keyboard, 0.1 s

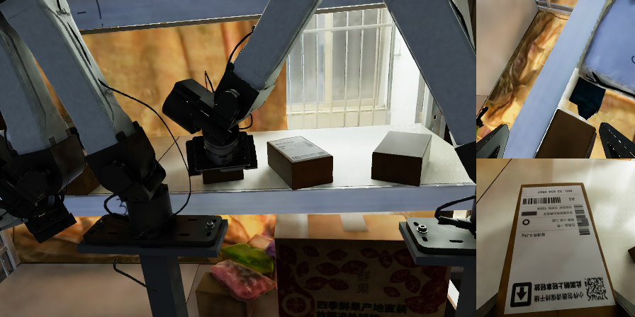R -55 259 663, -9 61 79, 99 0 11, 83. L -404 279 597, -43 40 81, -41 -88 22, 91. Camera 296, -3 35 94, 100 8 0

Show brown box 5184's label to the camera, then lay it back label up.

R> a1 r1 x4
